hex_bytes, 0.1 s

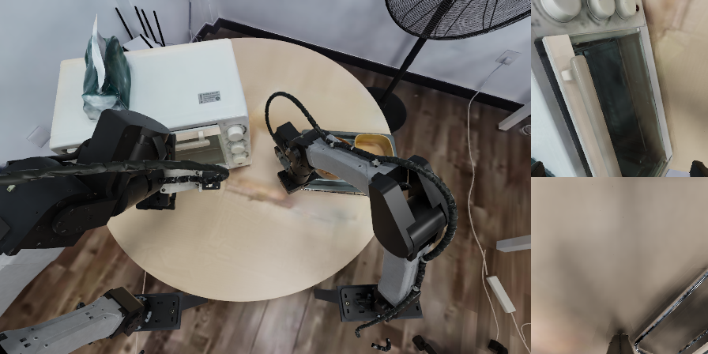R 97 709 279, -3 100 -2, 89 4 46, 2. L -179 431 214, 5 80 60, -8 61 -79, 93. Camera 722, 1 91 40, 100 -1 0

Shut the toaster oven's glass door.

7E07D379D7F47F5802F9B80080080080080080000E
